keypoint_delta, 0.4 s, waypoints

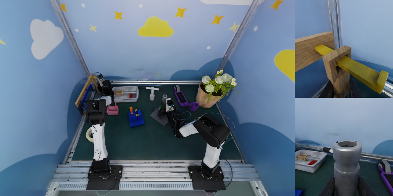R 126 685 552, -28 -9 96, 96 -2 28, 31. L -399 696 769, -66 6 75, 75 1 66, 24. Camera 870, 0 76 65, 100 0 0

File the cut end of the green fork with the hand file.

R501499500505501501491502498 L500495500480497482516498513
